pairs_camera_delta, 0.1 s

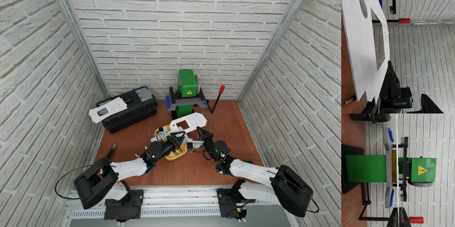R 160 87 798, -40 -71 58, 1 -63 -77, 2. L 66 119 744, 78 -50 37, 0 -59 -81, 50. Camera 900, 3 -62 -79

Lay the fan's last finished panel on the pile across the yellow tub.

R: position x=-3 y=-3 z=-8 rotation rx=+1.5 ry=-1.7 rz=-0.5 grip=-2 | L: position x=-32 y=+8 z=-8 rotation rx=+0.0 ry=-3.4 rz=+0.1 grip=+1
